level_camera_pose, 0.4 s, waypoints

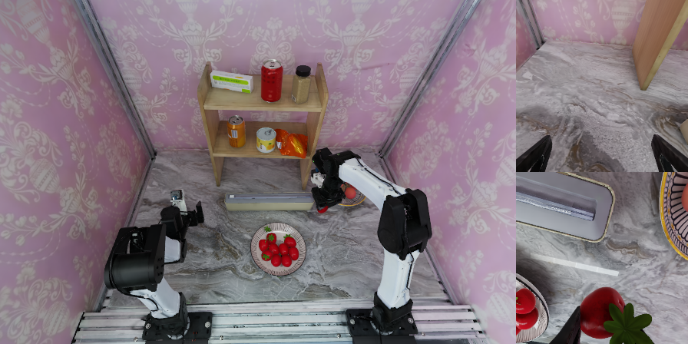R 243 774 494, -1 100 1, 97 1 26, 37. L -270 804 515, -4 36 93, 100 -5 6, 94. Camera 885, 0 76 65, 100 0 0
R561693374499600501597501526037 L433701379496536593600495506094

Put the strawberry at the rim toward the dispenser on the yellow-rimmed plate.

R580692388499600500600501505032
